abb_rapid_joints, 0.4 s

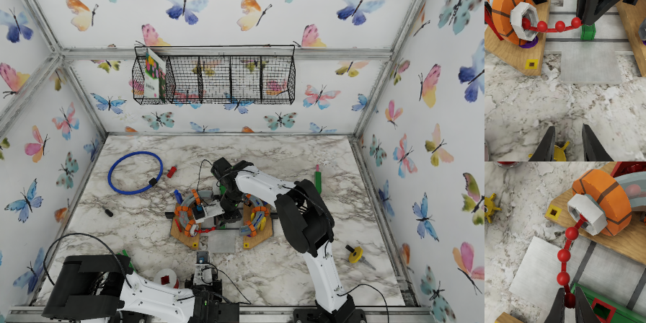R joints 39 124 95 -58 -26 -75, 278 20 62, -24 38 -89, 90 43 -6, 13. L joints -91 102 46 -35 -51 -92, 128 45 39, 78 0 -62, 0 -100 1, 29. Camera -122 -60 883, 63 0 -78, 0 -100 0
T_ROB_R: MoveAbsJ [39.0,124.3,95.1,-58.2,-26.2,-74.8], vmax, fine, tool0;
T_ROB_R: g_MoveTo 12.6;
T_ROB_L: MoveAbsJ [-91.4,101.9,45.9,-34.6,-50.9,-91.9], vmax, fine, tool0;
T_ROB_L: g_MoveTo 28.7;

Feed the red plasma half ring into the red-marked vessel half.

T_ROB_R: MoveAbsJ [39.2,123.1,94.9,-58.3,-26.0,-74.8], vmax, fine, tool0;
T_ROB_R: g_MoveTo 11.0;
T_ROB_L: g_MoveTo 29.0;
